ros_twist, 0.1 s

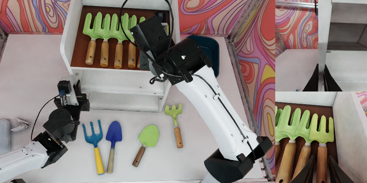R 380 -121 343, 69 -8 -72, -6 -100 6, 34. L 350 140 209, 100 -5 -5, -5 -100 0, 12. Camera -18 -29 867, 46 -5 -89, -2 -100 5

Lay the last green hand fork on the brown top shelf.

right_twist: {linear: {x: 0.002, y: -0.007, z: 0.071}, angular: {x: -0.05, y: -0.34, z: -0.03}}
right_gripper: {position: 0.034}
left_twist: {linear: {x: 0.000, y: 0.000, z: 0.000}, angular: {x: 0.00, y: 0.00, z: 0.00}}
left_gripper: {position: 0.011}
